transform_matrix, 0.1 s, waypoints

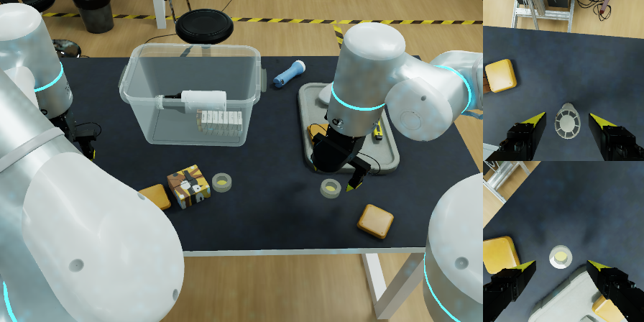R 631 -195 51, 0 0 -100, 71 70 0, 81. L 660 407 80, 0 0 -100, -11 99 0, 64. Camera 53 44 795, 65 -2 -76, -2 -100 1
right matrix: -0.702 0.712 0.003 0.631 0.712 0.702 0.003 -0.195 0.000 0.004 -1.000 0.051; gripper: 0.081
left matrix: -0.994 -0.109 0.000 0.660 -0.109 0.994 0.003 0.407 -0.001 0.003 -1.000 0.080; gripper: 0.064

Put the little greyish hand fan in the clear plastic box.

right matrix: -0.700 0.714 0.003 0.630 0.714 0.700 -0.003 -0.195 -0.004 0.000 -1.000 0.050; gripper: 0.082
left matrix: -0.994 -0.107 0.004 0.660 -0.107 0.994 0.000 0.407 -0.004 -0.001 -1.000 0.073; gripper: 0.023
